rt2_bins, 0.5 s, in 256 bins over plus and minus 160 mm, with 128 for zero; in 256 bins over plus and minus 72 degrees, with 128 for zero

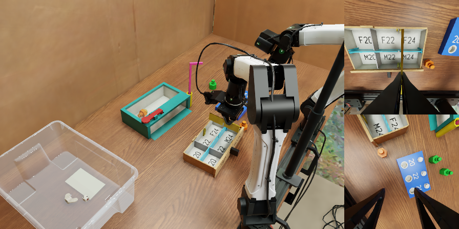R 223 -238 134, 24 17 -95, 93 -33 18, 59. L 230 -22 116, 5 -5 -100, 6 -100 5, 3. Camera -44 666 779, 46 -60 -66, -79 -61 0

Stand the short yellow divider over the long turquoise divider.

0 126 113 127 126 139 118 89 128 128 127 128 128 128 255
